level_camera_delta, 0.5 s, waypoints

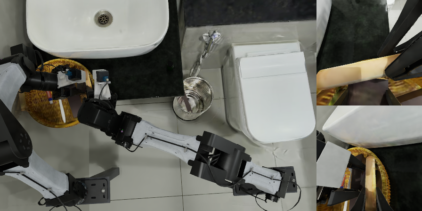R -219 753 189, -52 48 71, 82 52 25, 17. L -262 798 211, 68 72 9, 9 3 -100, 48. Camera 837, 0 98 18, 100 0 0

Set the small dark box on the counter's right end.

R500500500500500500497 L479369527510501517498
